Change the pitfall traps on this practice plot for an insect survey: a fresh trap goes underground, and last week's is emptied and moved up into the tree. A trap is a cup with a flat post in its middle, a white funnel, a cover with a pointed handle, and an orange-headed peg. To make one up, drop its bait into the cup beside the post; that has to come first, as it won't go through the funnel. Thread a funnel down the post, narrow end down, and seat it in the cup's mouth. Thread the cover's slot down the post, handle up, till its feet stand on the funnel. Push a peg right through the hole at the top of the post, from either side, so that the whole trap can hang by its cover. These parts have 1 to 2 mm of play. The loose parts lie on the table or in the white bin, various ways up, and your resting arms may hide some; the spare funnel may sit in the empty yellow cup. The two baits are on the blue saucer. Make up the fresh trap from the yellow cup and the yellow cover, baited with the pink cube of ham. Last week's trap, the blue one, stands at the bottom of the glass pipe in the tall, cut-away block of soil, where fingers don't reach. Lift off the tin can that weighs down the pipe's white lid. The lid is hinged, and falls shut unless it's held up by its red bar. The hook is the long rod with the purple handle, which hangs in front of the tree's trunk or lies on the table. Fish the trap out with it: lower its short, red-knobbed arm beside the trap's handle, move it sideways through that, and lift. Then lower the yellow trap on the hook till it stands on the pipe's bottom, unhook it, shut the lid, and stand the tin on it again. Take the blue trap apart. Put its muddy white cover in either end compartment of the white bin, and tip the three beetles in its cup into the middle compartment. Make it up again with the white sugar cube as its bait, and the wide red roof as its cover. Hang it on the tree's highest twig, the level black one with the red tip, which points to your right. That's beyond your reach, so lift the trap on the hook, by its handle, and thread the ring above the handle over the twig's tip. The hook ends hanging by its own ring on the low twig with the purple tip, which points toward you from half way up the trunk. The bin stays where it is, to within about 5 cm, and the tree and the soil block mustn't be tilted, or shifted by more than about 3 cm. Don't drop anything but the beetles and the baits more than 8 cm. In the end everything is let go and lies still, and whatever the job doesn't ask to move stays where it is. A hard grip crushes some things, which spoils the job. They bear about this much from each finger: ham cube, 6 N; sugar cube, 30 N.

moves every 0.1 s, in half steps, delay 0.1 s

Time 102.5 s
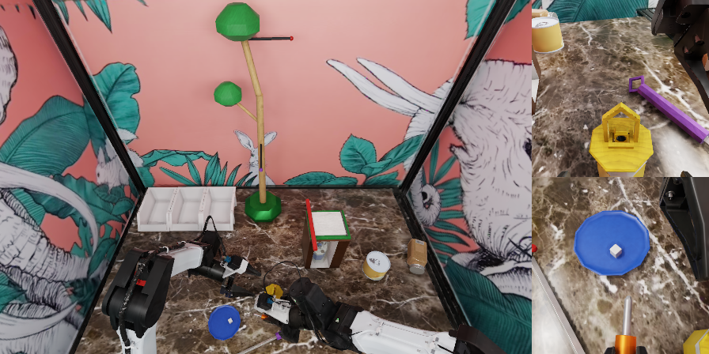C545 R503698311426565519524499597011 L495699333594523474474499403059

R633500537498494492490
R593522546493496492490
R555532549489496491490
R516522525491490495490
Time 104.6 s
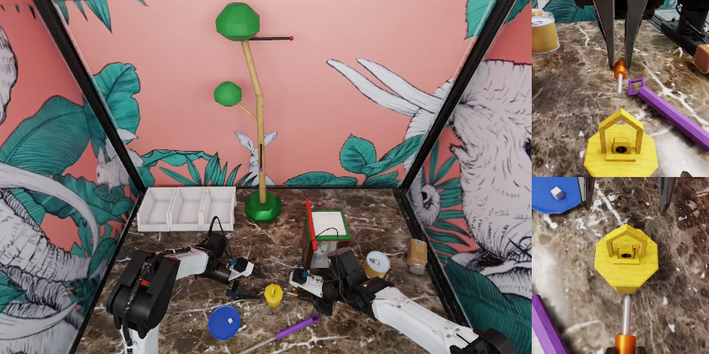C545 R524699326430569518525500597011 L500702332594522473473498404059

R486512504 L527488506507498499500
R489506503 L523490504506496501500
R490506501 L517492498506498501500
R490506501 L518492496506498501500
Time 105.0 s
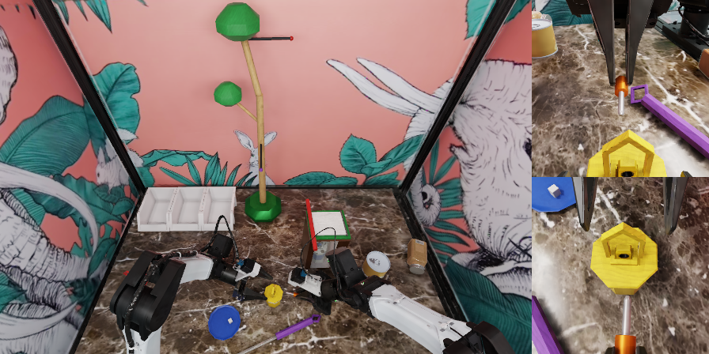C545 R524701326430569517524501597011 L504702332594521473472499404059

R490506501 L517490498506496501500
R493506501 L516492495506496501500
R497504501 L516492495508498502500
L518490496509498500500
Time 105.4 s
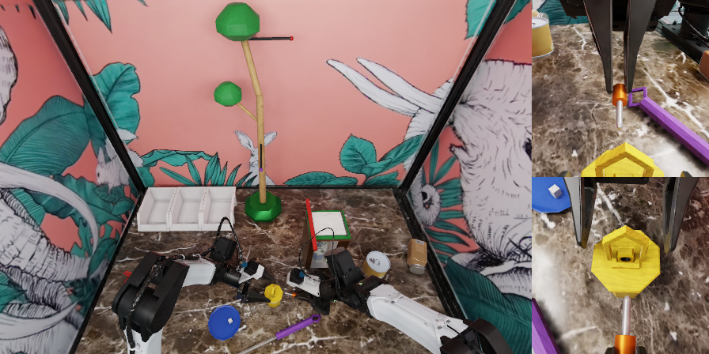C545 R523701326430569516523500597011 L507703330594521472472497404059

L516490495508498502500
L512492495508498502500
L507490499508498502500
L503490502508496502500
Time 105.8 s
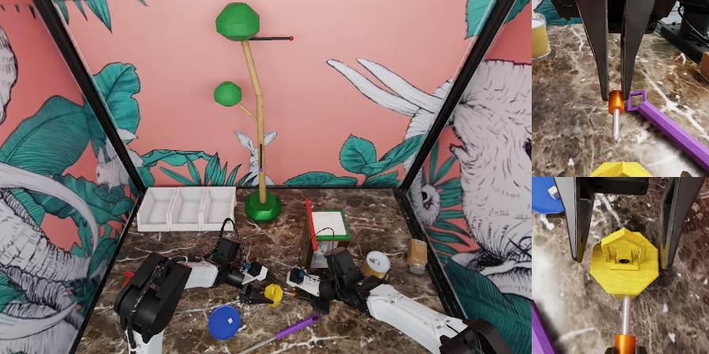C545 R523701326429569517523500597011 L509703330593521471471497404059

L502490501506496501500
L502490501506498501500
L501490498506498501500
L503490499507498499500
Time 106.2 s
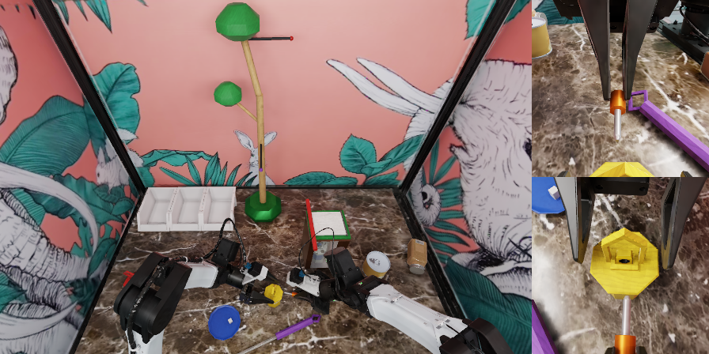C545 R523701326429569517523500597011 L509704330594521472472497404059

L501490498507498499500
L502496501
hold
hold
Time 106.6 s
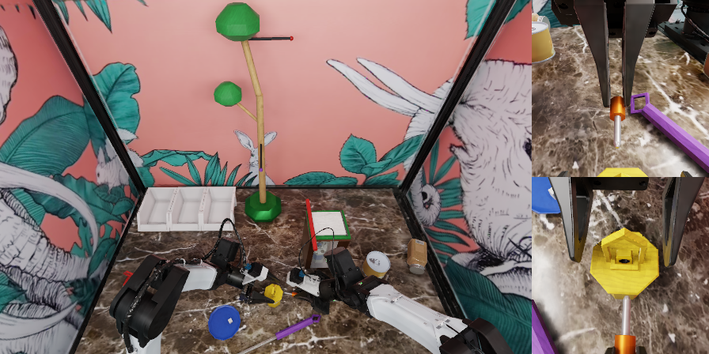C545 R523701326429569517523500597011 L509702330594522474473501404059

hold
hold
hold
L498502499497502501460
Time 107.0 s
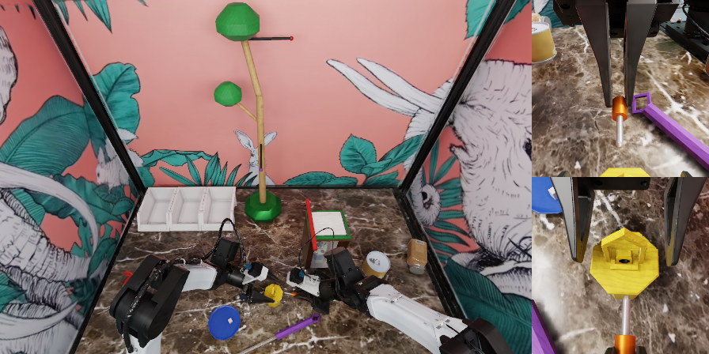C545 R523701326429569517523500597011 L509702330594523474473501404059

L498502499497502501460
L501502498497500501460
L500500500498500499472
L500502500500500500472
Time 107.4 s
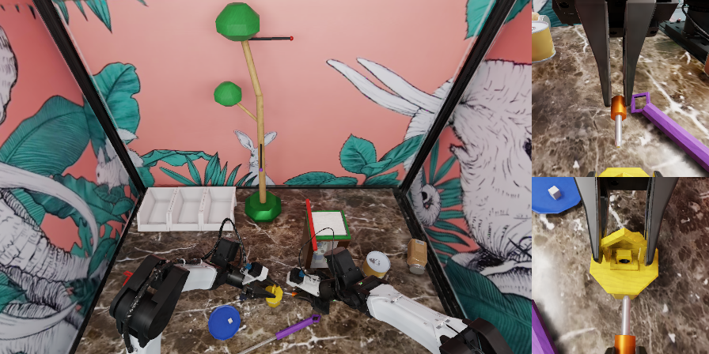C545 R523701326429569517523500597011 L509702330594523474473501404029

L500504500500500500472
L500504500
L500504500
L500504500
L500504500
L500504500
L500504500
L500504500
L500504500
L500504500
L500504500
L500504500
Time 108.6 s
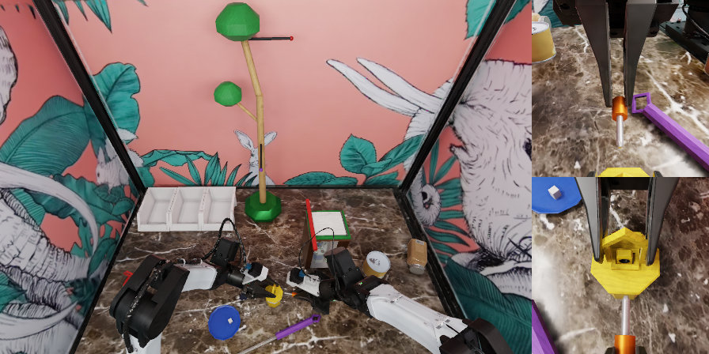C545 R523701326429569517523500597011 L509702330594523474473501404029

L500504500
L500504500
R489502503 L500504500
R482504508500502500490
R482502508
R481496517504504500490
R480490523508506502490 L498504499
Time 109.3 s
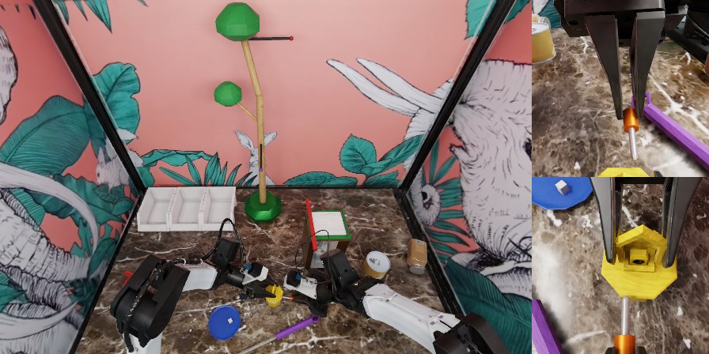C545 R521703324430570513521503598011 L509702330594522474473501404029

R479490525508506502490
R480490528508506502490
R480488530508506502490
R481488529508506502490
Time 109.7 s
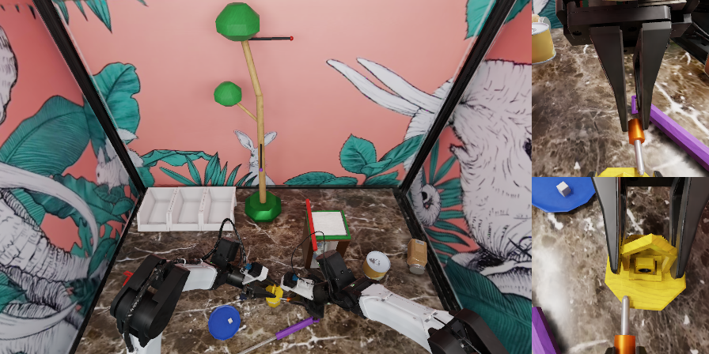C545 R519705324430570512520503598011 L509702330594522474473501404029

R483490525508506502490
R487490523509506500490
R492490523507506499490
R494490522507506499490
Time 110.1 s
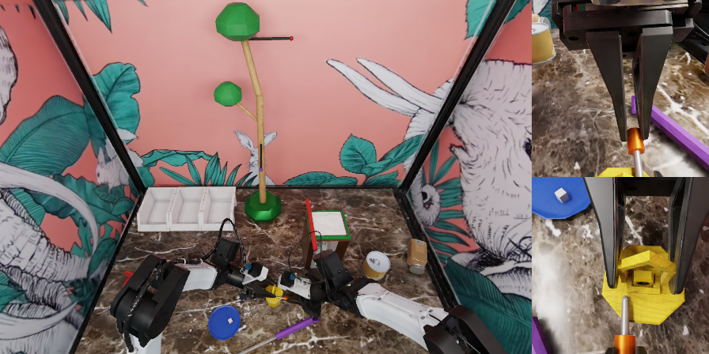C545 R517705325429570513520503598011 L509702330594522474473501404029

R495490520506506501490
R497490521506506501490
R497490521506506501490
R496490519506506501490
